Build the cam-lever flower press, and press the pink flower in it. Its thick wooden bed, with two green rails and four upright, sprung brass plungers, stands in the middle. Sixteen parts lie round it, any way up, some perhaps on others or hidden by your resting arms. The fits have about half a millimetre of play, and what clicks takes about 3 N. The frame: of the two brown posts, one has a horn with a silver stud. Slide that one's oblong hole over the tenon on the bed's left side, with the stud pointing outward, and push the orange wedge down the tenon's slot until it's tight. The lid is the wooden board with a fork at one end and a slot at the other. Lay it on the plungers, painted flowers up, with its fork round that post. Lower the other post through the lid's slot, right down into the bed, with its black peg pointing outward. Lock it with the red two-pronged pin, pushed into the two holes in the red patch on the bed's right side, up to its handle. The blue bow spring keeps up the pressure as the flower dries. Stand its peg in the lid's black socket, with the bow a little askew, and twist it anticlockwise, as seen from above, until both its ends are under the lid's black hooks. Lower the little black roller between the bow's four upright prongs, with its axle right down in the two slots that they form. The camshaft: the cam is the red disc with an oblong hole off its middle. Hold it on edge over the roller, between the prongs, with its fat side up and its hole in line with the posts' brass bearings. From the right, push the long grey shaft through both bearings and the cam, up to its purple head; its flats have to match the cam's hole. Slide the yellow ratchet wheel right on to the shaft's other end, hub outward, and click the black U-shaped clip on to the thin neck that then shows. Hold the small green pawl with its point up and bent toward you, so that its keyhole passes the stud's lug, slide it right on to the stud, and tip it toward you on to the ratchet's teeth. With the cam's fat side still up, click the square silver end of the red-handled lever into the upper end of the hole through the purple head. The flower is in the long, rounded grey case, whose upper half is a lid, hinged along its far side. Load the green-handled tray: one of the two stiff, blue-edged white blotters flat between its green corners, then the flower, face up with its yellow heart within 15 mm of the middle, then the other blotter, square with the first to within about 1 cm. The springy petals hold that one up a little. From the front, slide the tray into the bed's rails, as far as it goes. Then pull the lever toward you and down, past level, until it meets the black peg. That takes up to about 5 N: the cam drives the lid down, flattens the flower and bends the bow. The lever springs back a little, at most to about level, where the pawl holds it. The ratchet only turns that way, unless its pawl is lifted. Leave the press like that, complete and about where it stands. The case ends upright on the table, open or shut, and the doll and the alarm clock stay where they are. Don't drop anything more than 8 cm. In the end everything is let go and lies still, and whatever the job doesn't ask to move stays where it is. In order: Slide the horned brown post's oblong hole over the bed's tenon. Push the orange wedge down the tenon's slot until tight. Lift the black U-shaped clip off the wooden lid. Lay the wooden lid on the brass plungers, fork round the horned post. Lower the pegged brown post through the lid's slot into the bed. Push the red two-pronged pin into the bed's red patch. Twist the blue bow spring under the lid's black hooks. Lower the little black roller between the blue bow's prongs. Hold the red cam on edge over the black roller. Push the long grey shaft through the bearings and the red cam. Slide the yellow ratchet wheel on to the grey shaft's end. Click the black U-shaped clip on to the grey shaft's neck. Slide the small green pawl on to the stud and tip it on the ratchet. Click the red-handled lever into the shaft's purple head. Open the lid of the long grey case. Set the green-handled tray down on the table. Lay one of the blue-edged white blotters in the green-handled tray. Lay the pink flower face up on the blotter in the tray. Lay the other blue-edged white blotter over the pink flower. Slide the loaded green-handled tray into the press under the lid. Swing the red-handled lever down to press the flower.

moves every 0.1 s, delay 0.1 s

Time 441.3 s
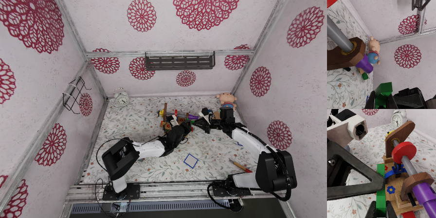C550 R543671363412536532537508593010 L539670367557515580532405495013

R501500500500501500492
hold
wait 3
L500499500500500500526
L500499500500500500526
L500498500500500500520
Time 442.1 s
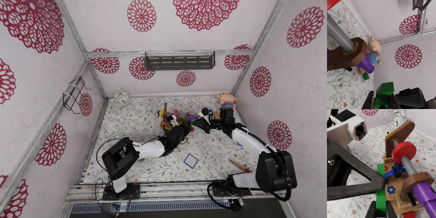C550 R543672364413536533538508592010 L539670367557516581533406495037

hold
R499498498
R499498498 L501502501
R499498498 L497501496
R499499499 L494500492
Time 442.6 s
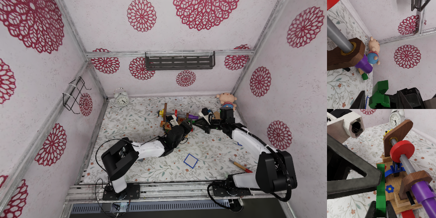C550 R543671364413536534539507592010 L539670367557515581532405495037

L492500489
L495500491
L496501492
L495504494
L493504492
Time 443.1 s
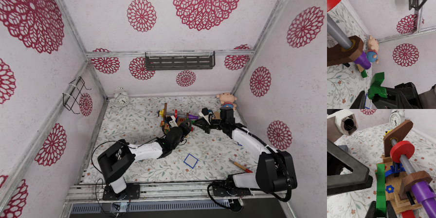C550 R543671364413536534539507592010 L537668364558515580532405494037

L493502492
L493501492
L495502495
L496504498
L497505500
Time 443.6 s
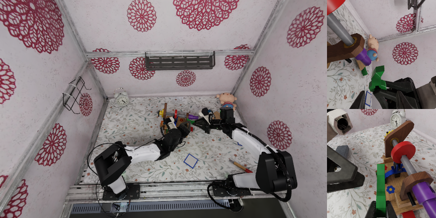C550 R543671363413536533538508592010 L535667361559514580532405494037

L497506500
L498506500
L498504500
L499502500
hold
